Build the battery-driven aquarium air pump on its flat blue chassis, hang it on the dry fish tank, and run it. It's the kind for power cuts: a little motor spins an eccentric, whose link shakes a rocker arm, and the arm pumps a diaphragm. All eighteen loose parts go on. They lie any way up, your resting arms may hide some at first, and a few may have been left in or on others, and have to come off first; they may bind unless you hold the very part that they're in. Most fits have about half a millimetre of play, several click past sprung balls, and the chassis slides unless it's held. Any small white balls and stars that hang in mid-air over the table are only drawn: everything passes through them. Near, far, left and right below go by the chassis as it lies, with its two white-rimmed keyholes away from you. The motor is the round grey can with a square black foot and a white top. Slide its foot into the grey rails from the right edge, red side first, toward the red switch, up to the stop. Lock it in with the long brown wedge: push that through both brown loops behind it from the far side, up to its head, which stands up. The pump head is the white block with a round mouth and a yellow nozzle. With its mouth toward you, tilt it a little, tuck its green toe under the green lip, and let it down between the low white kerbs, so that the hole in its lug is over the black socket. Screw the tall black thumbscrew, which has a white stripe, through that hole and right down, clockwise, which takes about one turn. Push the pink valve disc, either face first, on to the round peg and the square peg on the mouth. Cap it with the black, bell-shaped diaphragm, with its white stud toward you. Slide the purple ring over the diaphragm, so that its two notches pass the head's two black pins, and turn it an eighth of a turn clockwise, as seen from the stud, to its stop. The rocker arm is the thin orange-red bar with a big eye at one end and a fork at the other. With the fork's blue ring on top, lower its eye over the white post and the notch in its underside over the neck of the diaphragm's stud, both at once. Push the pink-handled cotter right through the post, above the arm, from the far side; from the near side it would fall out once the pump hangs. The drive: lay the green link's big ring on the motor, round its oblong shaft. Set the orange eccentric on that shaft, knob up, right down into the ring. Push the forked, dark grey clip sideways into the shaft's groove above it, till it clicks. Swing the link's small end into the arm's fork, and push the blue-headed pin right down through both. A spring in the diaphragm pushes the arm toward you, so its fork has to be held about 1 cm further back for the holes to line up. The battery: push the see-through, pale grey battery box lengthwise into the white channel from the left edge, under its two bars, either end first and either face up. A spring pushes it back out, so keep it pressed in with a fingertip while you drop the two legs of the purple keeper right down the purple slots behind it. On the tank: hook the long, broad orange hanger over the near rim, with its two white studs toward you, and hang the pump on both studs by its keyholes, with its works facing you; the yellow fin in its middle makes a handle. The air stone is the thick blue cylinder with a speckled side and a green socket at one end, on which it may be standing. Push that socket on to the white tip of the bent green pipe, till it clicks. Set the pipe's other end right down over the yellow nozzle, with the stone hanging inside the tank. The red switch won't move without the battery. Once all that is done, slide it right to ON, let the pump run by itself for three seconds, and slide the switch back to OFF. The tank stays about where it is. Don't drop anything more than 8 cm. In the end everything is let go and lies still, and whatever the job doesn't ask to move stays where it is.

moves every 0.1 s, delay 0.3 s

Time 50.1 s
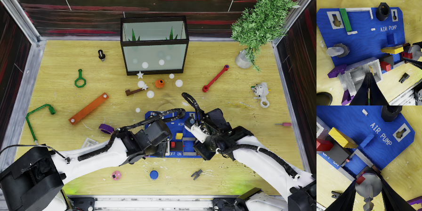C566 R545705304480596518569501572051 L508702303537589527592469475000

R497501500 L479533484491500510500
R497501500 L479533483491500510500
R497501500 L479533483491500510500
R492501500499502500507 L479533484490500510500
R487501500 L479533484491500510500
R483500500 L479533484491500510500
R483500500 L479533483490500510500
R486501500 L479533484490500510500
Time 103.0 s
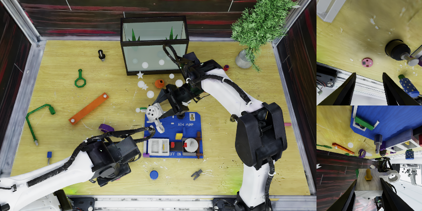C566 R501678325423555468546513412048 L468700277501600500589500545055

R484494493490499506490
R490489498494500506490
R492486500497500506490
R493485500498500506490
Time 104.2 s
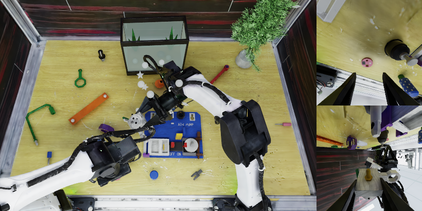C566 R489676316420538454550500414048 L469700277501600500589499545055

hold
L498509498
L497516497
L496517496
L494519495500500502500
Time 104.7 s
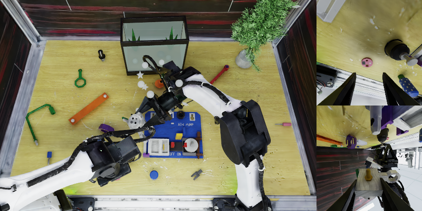C566 R488676316420537453550500414048 L469700278501600500589499545055

L495517497
L495516497
L495515498
L496513499
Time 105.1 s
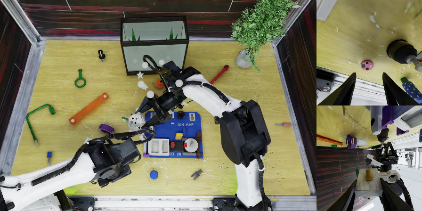C566 R488676316420537453550500414048 L469704277501600500589499545055

L496513499
L495513499
L494514498
L494512498
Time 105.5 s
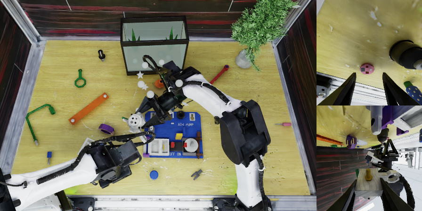C566 R488676316420537453550500414048 L469707277501600500590499544055

L494509498
L495507499
L494506498
L493506498
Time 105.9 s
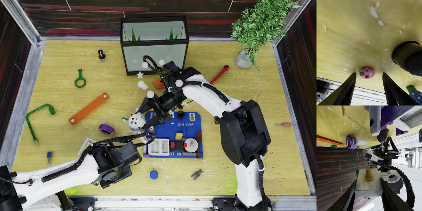C566 R488676316420537453550500414048 L469710277501600500590499544055

L492505497
L492505497
L493504498
L496502500
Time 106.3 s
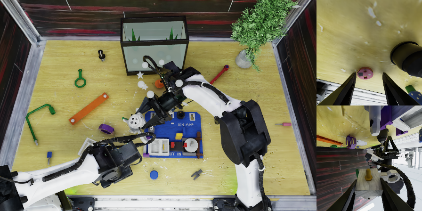C566 R488676316420537453550500414048 L469710277502600501590498544055

L498501501
L498501500
L498501500501500501472
L498501500501500501472
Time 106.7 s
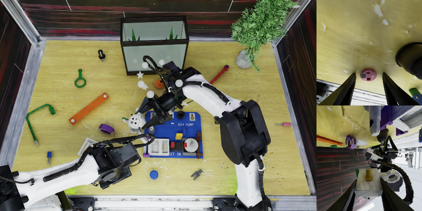C566 R488676316420537453550500414048 L468711276501600500589499545055

L499501501501500500484
L499501500500500500495
L499501501500500500495
L499501501500500500495
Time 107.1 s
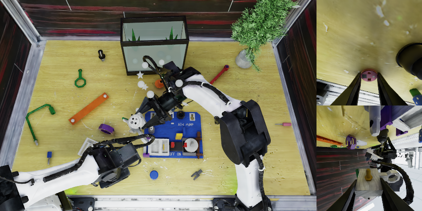C566 R488676316420537453550500414048 L468711276500600500589500545033

L499501500500500500505
hold
L498491499
L496480498499500501500
L501465503504504495500
L509452510509508487500
L517438517515519481500
L519431521519529480500
L517427524523537483500
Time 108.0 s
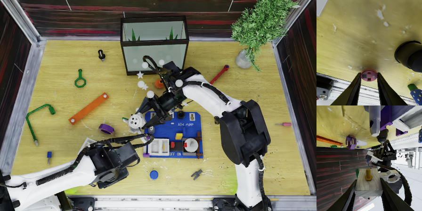C566 R488676316420537453550500414048 L468706276503600502590497544033

L514426523525542487500
L511427521527545492500
L509429520529547496500
L507434519529548501500
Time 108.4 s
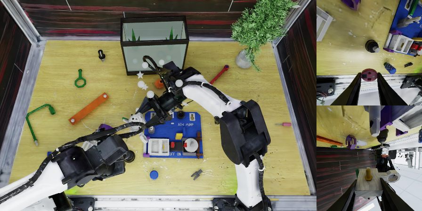C566 R488676316420537453550500414048 L473686283526595519594471518033

L506438519530548505500
L508446522529549509500
L509454525527549512500
L513471532521547516500
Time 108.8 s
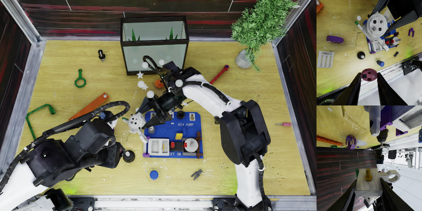C566 R488676316420537453550500414048 L475666291539587531591469472033

L516483537517545518500
L518504537507537516500
L518519534500528513500
L515522522496519508500
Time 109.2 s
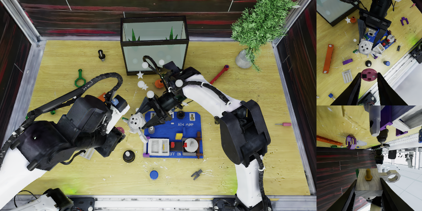C566 R488676316420537453550500414048 L476655299541585534576489436033

L513517514495513504500
L510501506498508499500
L509490505501505496500
L508486503502504495500
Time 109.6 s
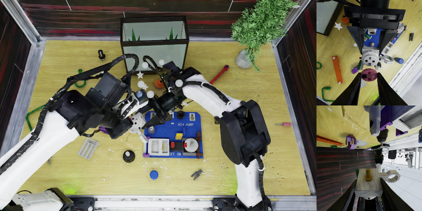C566 R488676316420537453550500414048 L480664311529593521556501417033

L507486503502503494500
L507488503502503494500
L507488502502503494500
L506489502502502495500
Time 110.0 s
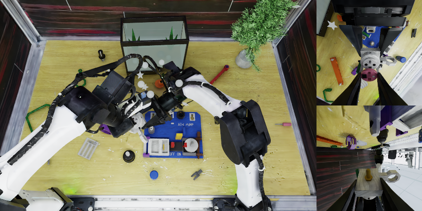C566 R488676316420537453550500414048 L481666312527594518553501415033

L505491502502501496500
L503493502
L502496502
L501496502
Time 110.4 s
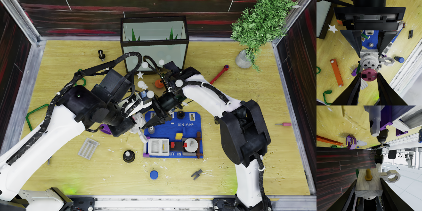C566 R488676316420537453550500414048 L482665312531594518551500414033

L501497501
L500497501
L500498501
hold
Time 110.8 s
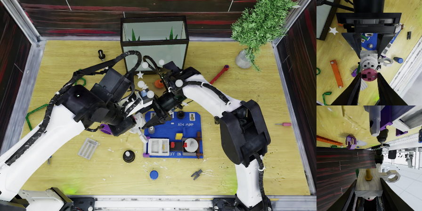C566 R488676316420537453550500414048 L483664312532593518551499414033

hold
hold
L501504501
L502506502
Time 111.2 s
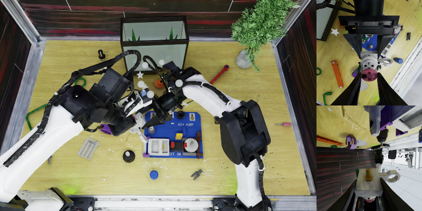C566 R488676316420537453550500414048 L483663313533593519551500414033

L502508502
L502511501498500500500
L502514501
L501515499497500501500
L500516498496500502500
L499515497496500502500
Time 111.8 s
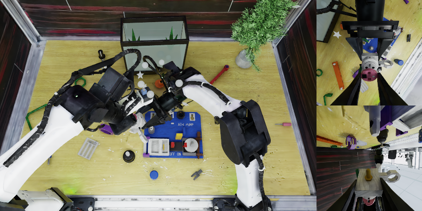C566 R488676316420537453550500414048 L484663314534592521551501414033

L499514497496500502500
L499514497496500502500
L499515497496500502500
L499513497496500502500
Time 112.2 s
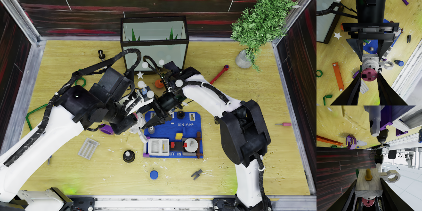C566 R488676316420537453550500414048 L484663314535591521551501414033

L500509499497500502500
L500504500
hold
hold
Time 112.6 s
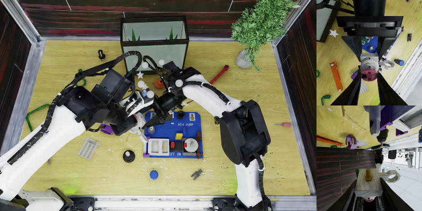C566 R488676316420537453550500414048 L484665314534592519550499414033

hold
L501501499
L503504499
L503506499500500499500
L504507499
L503506499
L502503499
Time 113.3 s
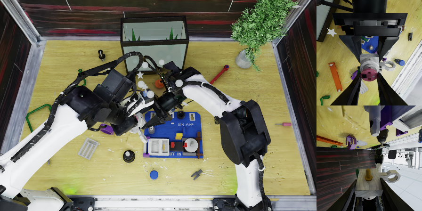C566 R488676316420537453550500414048 L484667314533593518550499414033

L501502499
L501502499
L501502499
hold
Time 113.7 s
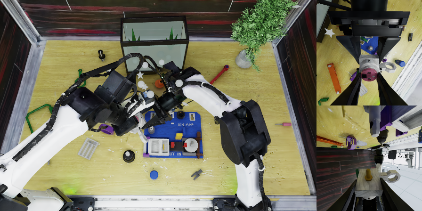C566 R488676316420538453550500414048 L485668314534592518550498414033

hold
hold
hold
L500500500501500500514
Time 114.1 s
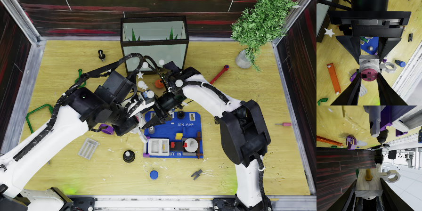C566 R488677316420538453550500414048 L485669314534592518551498414033

L500500500501501501512
L500499500501501500508
L500497501
L495488500
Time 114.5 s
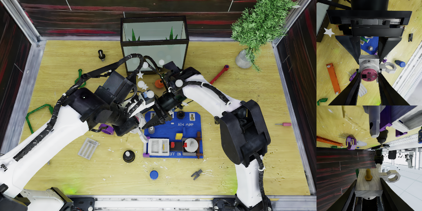C566 R488677316420538453550499414048 L485669314534592517551498414041

L492480499501499500500
L489472497
L489467497
L489474497
L491484497
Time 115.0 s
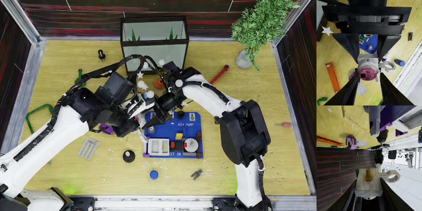C566 R488677316420538453550499414048 L485669313533593517551497414044

L493492497
L495493498
L496492500
L496492500
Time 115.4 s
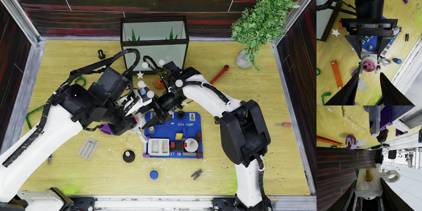C566 R488676316420537453550499414048 L483663313534592518551498414044

L497492501
L499494500
L500496499
L500498499
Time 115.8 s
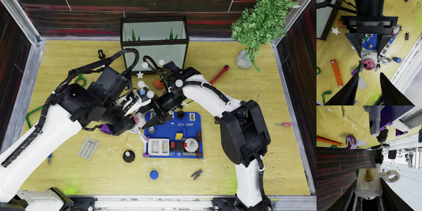C566 R488676316420537453550499414048 L482662312533593518551498414044

hold
hold
hold
R506500513506503503490
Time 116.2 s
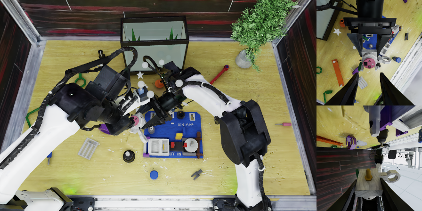C566 R488676316420537453550499414048 L482661312534592518551498414044

R511500525511505505490
R522499540517509508490
R532498551522513509490
R535497549523513508490 L502508496498495500507
R533496543522511507490 L503516491497490501507
R524496532519508505490 L503538483493485505512
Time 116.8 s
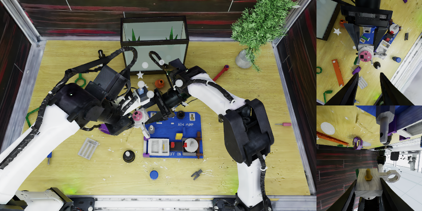C566 R491677321417537458547505412048 L482661312534592518551498414044

R519499523515506503490 L503557477490483509509
R509500512511503501490 L499570475488482514509
R503499508508501501490 L495573475488482516505
R500499505507500500490 L492569478489484517500
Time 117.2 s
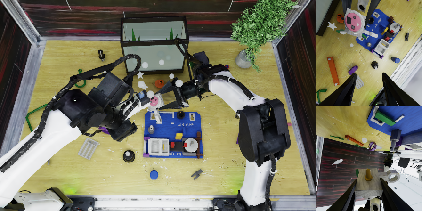C566 R504676336409537479530523408048 L482666308531594516557496418056

R500500504506500500490 L489565478490487517500
R500500503505500500490 L488551484493490515500
R500500503505500500490 L489541487494493513500
R500500502504500499490 L491527493497495509500
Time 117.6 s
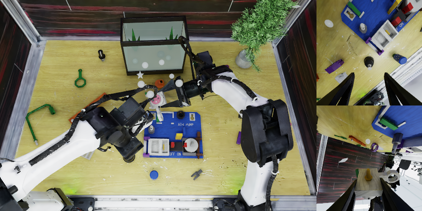C566 R506676337409536482529527408048 L481686298515599506567494426063

R501500502504500499490 L493519495498497507500
L493514496499498506500
L493513496499499506500
L492512496498499506500
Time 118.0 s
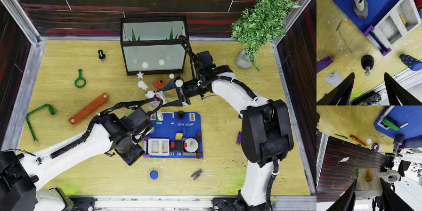C566 R505676338408536483529530409048 L480695295506600501572497430063

L492512495498499506500
L493511495498499505500
L495507496499499503500
L497503499
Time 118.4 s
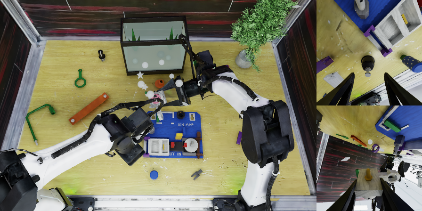C566 R506676338409537484529532410048 L480696295504600501572498431063

hold
hold
hold
L498509500
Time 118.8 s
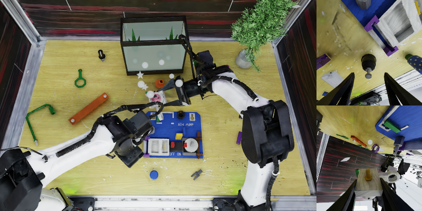C566 R506676338409537484529532410048 L478698294501600500573499431063

L497516500
L498517501
L500516502
L502513504
L502512504
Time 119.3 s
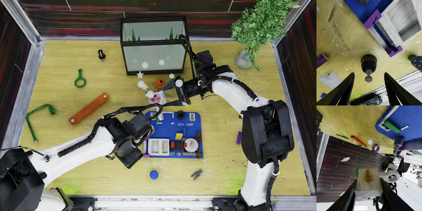C566 R506676338409537484529532410048 L477701293500600500573500431063

L502510504
L502509504
L501509504
L500509503
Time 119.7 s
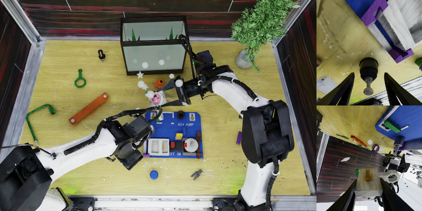C566 R506676338409537484529532410048 L477706293500600500573500431063

L500509503
L500505503
L500503503
L500501503
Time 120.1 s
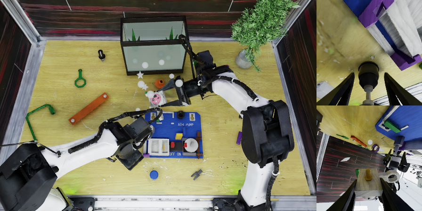C566 R506676338409537484529532410048 L477708293501600500573500431063

L499501502
L499501502
L499501501
hold
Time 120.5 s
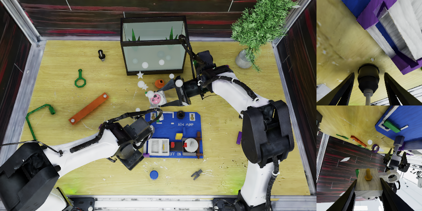C566 R506676338409537484529532410048 L478709293501600500573499431063

hold
hold
L499500500499501501471
L500500500499501500471
L500500500499501500485
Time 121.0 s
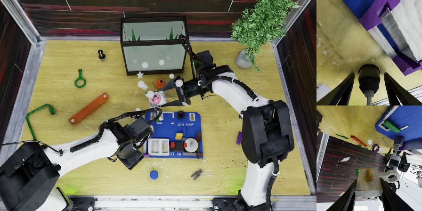C566 R506676338409537484529532410048 L478710294501600500573499432063

L501499501500500500494
L501499500500500500494
L501499501500500500494
L501499501500500500504
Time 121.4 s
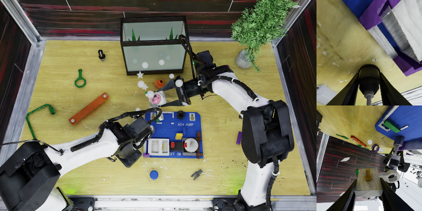C566 R506676338409537484529532410048 L477710294501600500572499431041

hold
L500489500
L500478499
L505464505504500495500
L511452511509501489500
L519437521516501482500
L525429530520502477500
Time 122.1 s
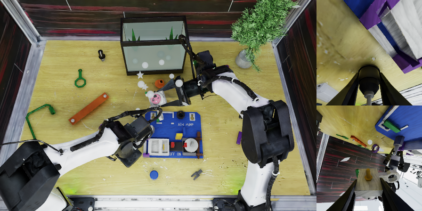C566 R506676338409537484529532410048 L477708294500600499572500431041

L528426535522503477500
L528426538522503477500
L529425540523504478500
L529423542524504478500
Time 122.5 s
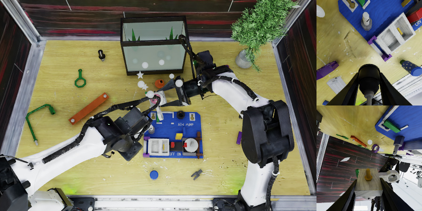C566 R506676338409537484529532410048 L482691300515598514572498430041

L530424546524505479500
L531425549523505480500
L530448549518504486500
L530473547512503491500
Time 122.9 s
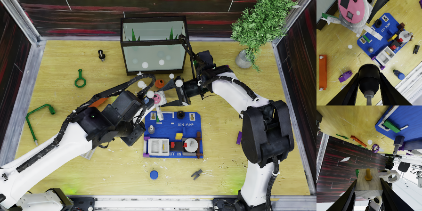C566 R506676338409537484529532410048 L488673312532589532571500429041

L525500533504503497500
L519510521501503499500
L514499511502503497500
L512487508505502494500
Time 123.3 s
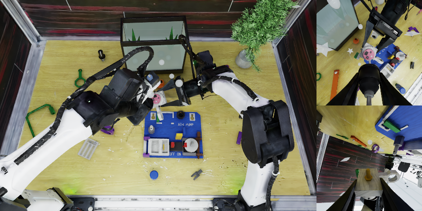C566 R506676338409537484529532410048 L495661327540581543570503429041

L511480507506502493500
L510479507506502493500
L510479507506502493500
L510480507506502493500
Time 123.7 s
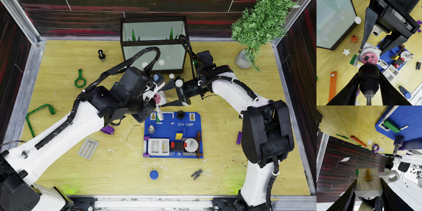C566 R506676338409537484529532410048 L497668329537584539569503428041

L509482506505501494500
L506486503504501495500
L503490501503500497500
L501493500
L500495499
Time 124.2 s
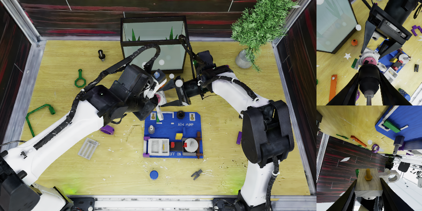C566 R506676338409537484529532410048 L498665330540582541568503427041

L499498498
hold
hold
L500502499
